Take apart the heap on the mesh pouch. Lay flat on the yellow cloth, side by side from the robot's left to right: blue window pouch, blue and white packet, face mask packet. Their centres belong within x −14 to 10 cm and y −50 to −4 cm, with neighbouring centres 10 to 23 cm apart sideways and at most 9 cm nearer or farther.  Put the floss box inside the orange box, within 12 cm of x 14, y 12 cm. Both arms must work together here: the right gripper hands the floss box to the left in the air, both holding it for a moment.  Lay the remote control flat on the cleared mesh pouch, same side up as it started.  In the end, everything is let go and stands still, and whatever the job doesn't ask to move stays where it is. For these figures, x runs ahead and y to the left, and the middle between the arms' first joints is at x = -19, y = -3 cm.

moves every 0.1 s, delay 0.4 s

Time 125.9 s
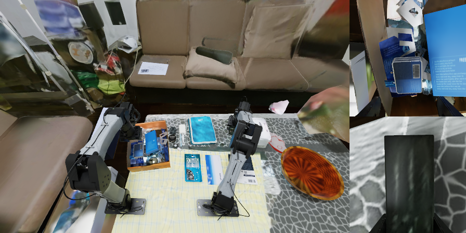C550 R603710399513592537594500467048 L435668349501600508600499508067

R500504498 L501491499503500499500
R500504498 L501492500503500499500
R500504498 L501492500503500499500
R500504498 L501492500
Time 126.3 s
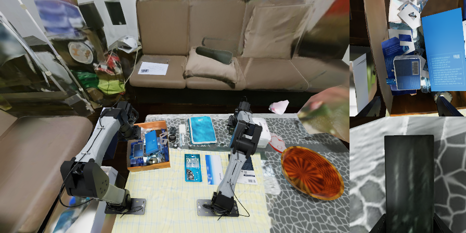C550 R603710399513592537594500467048 L435664348501599514600498508067

R500504498 L501493501502500499500
R500504498 L502496502
R500504498 L502497503
R500504498 L502497503
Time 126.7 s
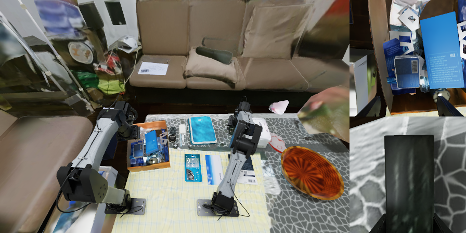C550 R603710399513592537594500467048 L435661347501598518600497508067

R500504498 L502497503
R500504498 L502497503
R500504498 L502497503
R500504498 L502497503
R500504498 L502497503
R500504498 L502497503
R500504498 L501499503
R500504498
R500504498
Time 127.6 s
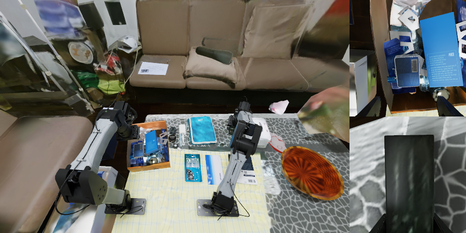C550 R603710399513592537594500467048 L435660347501598519600497508067

R499504498
R499504498
R500504498
R500483501503500499490
R501462504508500497490
R489454503509498497490
R476446502510496496490
R463447502509494497490
R455446505510493497490
